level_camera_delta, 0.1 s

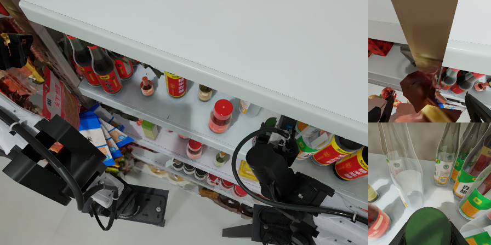R 229 684 258, 20 39 90, 98 -1 -22, 46. L -379 492 396, 13 54 83, 98 3 -17, 92. Camera 1176, 0 93 37, 100 0 0

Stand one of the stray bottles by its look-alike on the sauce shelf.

R492471496506497507456 L500500500
